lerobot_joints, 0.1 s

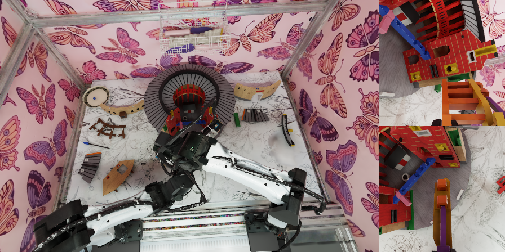R joints 61 107 107 -82 37 107, 270 -32 235, 57 -21 -80, -66 -70 -29, 9. L joints -66 86 38 26 -43 -81, 263 -7 181, 89 -34 -29, 10 -46 88, 6. Camera 25 7 869, 44 -2 -90, -6 -100 -1
{"right_j1.pos": 61.2, "right_j2.pos": 106.8, "right_j3.pos": 106.7, "right_j4.pos": -82.2, "right_j5.pos": 37.4, "right_j6.pos": 106.6, "right_grip.pos": 10, "left_j1.pos": -66.2, "left_j2.pos": 85.6, "left_j3.pos": 38.3, "left_j4.pos": 25.6, "left_j5.pos": -42.9, "left_j6.pos": -81.1, "left_grip.pos": 6}

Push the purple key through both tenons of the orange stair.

{"right_j1.pos": 61.3, "right_j2.pos": 106.9, "right_j3.pos": 105.8, "right_j4.pos": -81.3, "right_j5.pos": 38.0, "right_j6.pos": 106.7, "right_grip.pos": 0, "left_j1.pos": -66.2, "left_j2.pos": 85.6, "left_j3.pos": 38.3, "left_j4.pos": 25.6, "left_j5.pos": -42.9, "left_j6.pos": -81.1, "left_grip.pos": 0}
